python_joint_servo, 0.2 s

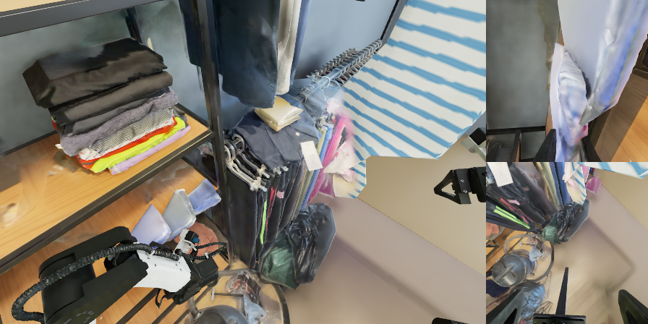R joints -13 76 98 -85 -7 -12, 269 -438 314, 46 3 -89, 3 -100 -1, 94. L joints -54 114 42 -37 -75 -33, 260 315 41, 74 63 -24, -4 -32 -95, 22. Camera -4 51 727, 66 -1 -75, -2 -100 0
right.servo_j([-0.219, 1.334, 1.712, -1.482, -0.122, -0.209])
right.gripper.move(0.094)
left.servo_j([-0.949, 1.992, 0.730, -0.650, -1.310, -0.571])
left.gripper.move(0.022)

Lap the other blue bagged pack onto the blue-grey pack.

left.servo_j([-0.938, 2.038, 0.728, -0.543, -1.352, -0.550])
left.gripper.move(0.000)
